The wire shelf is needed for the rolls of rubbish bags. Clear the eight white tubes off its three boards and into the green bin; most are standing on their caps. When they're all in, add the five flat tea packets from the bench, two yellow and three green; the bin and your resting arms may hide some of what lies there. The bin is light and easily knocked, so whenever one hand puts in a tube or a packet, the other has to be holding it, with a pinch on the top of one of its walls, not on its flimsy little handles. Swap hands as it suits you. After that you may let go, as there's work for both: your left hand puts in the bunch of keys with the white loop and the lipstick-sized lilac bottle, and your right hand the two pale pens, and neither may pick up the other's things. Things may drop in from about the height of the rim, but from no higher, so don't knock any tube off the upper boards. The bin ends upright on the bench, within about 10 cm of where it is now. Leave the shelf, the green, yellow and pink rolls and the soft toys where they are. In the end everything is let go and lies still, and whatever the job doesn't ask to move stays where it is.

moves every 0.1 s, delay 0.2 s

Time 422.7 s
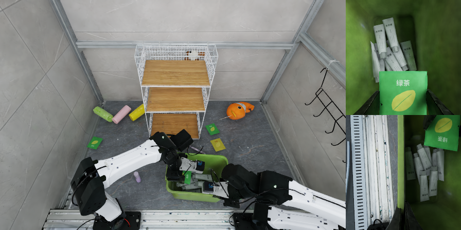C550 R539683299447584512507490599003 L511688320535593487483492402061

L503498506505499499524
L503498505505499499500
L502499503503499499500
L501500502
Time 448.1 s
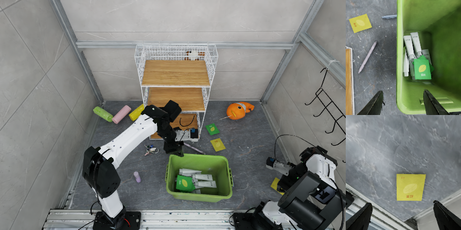C550 R625705319494600507566499575086 L510673342549586487494489401055

R516504499497503496500
R516503499497503496500
R514500499498502496500
R512499499498502496500
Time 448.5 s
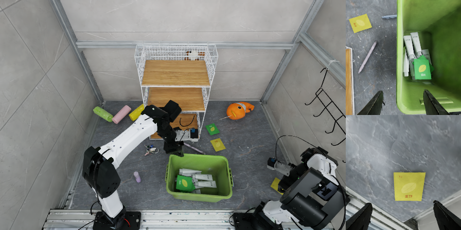C550 R628707318494600505568501574086 L510673342549586487494489401055

R511497500499501496500
R510497500499501496500
R510497500499501496500
R510497500499501496500
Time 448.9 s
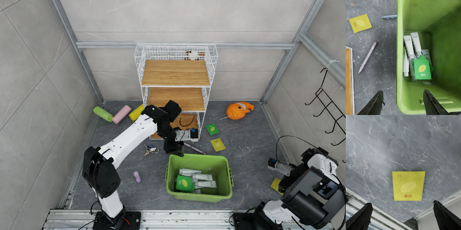C550 R629708318494600504568501573086 L510673342549586487494489401055

R508497500499501497500
R506497501
R503499500
hold
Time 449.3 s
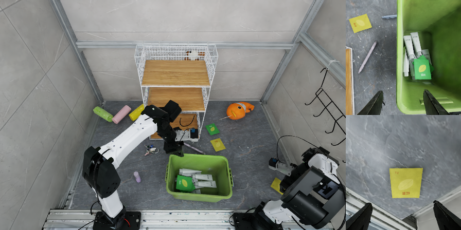C550 R630707318496600504569500573086 L510673342549586487494489401055

hold
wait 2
R500510503501499499500
R502520506502498498500
R501528506502498498500
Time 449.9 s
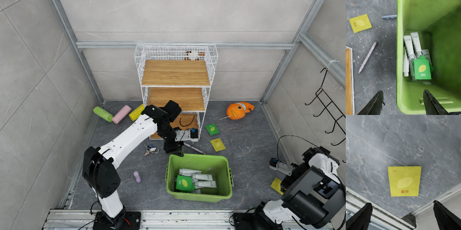C550 R631707318498600503569499573086 L510673342549586487494489401055

R500531504
R499528503501498499500 L504509501
R499526503 L508518502501499499500
R496523501500498500500 L510527501
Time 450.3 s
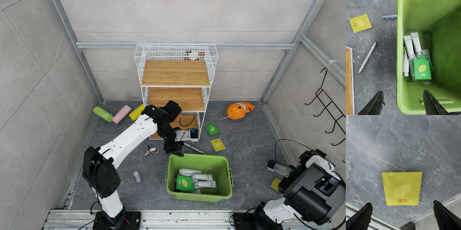C550 R632714319498600504569498573086 L510673342549586487494489401055

R495521500 L511531501
R494516499499498501500 L511526500
R493512497 L510524500
R493508498 L507520498501499500500
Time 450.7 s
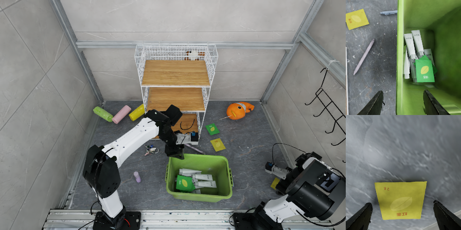C550 R632720319499600504568498573086 L511681342549586486494488401055

R493508498 L504516497500499501500
R493508497 L504509498
R493508497 L502507498
R493508498 L501507498
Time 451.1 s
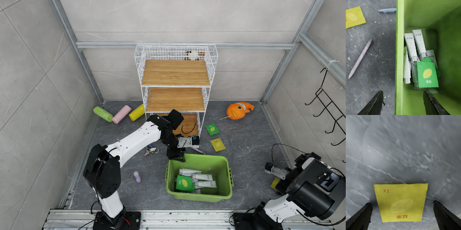C550 R632721319499600504568498573086 L513686342549586487494488401055

R493508498 L501507498
R493508497499498501460 L501507497500500501460
R493508497499498501460 L501506497500500501460
R494508498499498501460 L500505498500500501466
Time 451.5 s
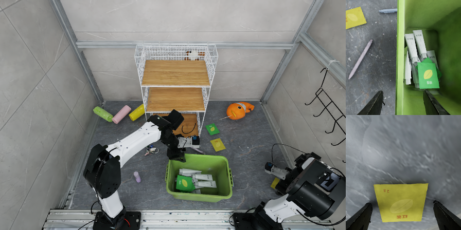C550 R632721319499600504568498573086 L513686342549586487495488401055

R495508498499499502460 L500502500500500501485
R495508498500499502460
R495508498500499502460
R495508498
